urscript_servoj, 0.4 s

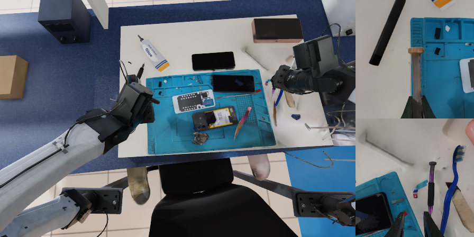R joints 23 111 79 -34 11 40, 425 -252 65, 43 -2 -90, -30 -95 -12, 27. L joints -34 93 52 -24 -12 -38, 319 223 58, 47 -8 -88, 8 -99 13, 12. Camera 160 100 608, 22 1 -98, 1 -100 -1
servoj([0.4091, 1.9457, 1.3712, -0.5928, 0.1957, 0.6946]) # right
rq_move(180) # right
servoj([-0.5986, 1.6184, 0.9123, -0.4109, -0.2053, -0.6609]) # left
rq_move(221) # left

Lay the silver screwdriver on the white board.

servoj([0.3969, 1.9876, 1.3757, -0.5945, 0.2300, 0.6964]) # right
rq_move(181) # right
servoj([-0.5591, 1.6137, 0.8776, -0.3987, -0.2435, -0.6032]) # left
rq_move(255) # left
